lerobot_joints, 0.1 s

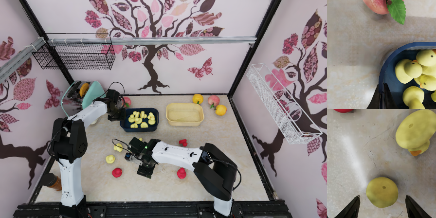R joints 59 108 75 -47 -3 -16, 191 29 41, 5 17 -98, 97 -26 0, 70. L joints -11 127 102 -44 3 -12, 501 205 51, 34 -10 -93, 2 -99 12, 6. Camera -64 -53 796, 65 -1 -76, -2 -100 0
{"right_j1.pos": 58.7, "right_j2.pos": 108.2, "right_j3.pos": 74.7, "right_j4.pos": -46.6, "right_j5.pos": -3.3, "right_j6.pos": -15.7, "right_grip.pos": 75, "left_j1.pos": -10.6, "left_j2.pos": 127.1, "left_j3.pos": 102.0, "left_j4.pos": -44.3, "left_j5.pos": 2.8, "left_j6.pos": -12.3, "left_grip.pos": 6}

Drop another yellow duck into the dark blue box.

{"right_j1.pos": 59.0, "right_j2.pos": 109.1, "right_j3.pos": 73.7, "right_j4.pos": -43.5, "right_j5.pos": -3.6, "right_j6.pos": -15.4, "right_grip.pos": 75, "left_j1.pos": -10.6, "left_j2.pos": 127.1, "left_j3.pos": 102.0, "left_j4.pos": -44.3, "left_j5.pos": 2.8, "left_j6.pos": -12.3, "left_grip.pos": 0}
